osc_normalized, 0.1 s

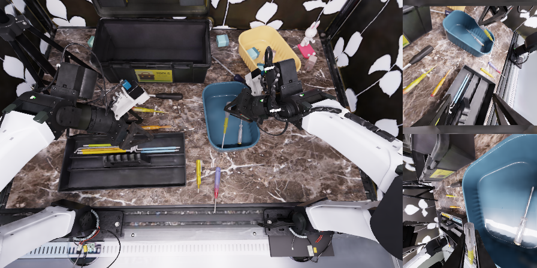R 310 -104 128, 30 63 -71, -9 -72 -68, 16. L 232 135 163, 13 -69 -71, -80 -49 34, 72. Camera 0 0 700, 38 -3 -93, -1 -100 3

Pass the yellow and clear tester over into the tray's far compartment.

[-0.029, 0.030, 0.044, 0.078, -0.042, 0.050, 1.00, 0.003, -0.054, 0.025, -0.100, 0.033, 0.022, -0.57]
